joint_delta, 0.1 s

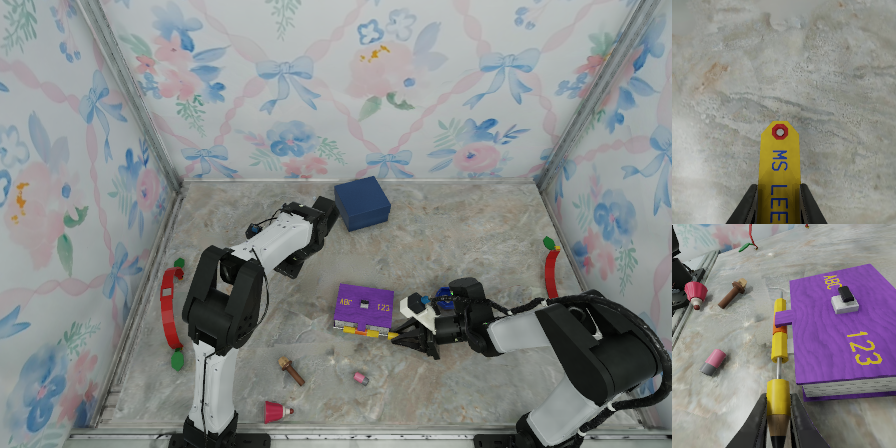R joints 21 97 26 23 -57 -28, 224 -63 38, 2 91 -41, 96 -14 -25, 16. L joints -26 117 92 -63 -32 -96, 395 210 78, 24 46 -85, 93 -35 8, 29. Camera -119 70 881, 62 0 -78, 0 -100 0

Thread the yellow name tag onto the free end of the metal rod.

R500500500500500500494 L506425462485618512495
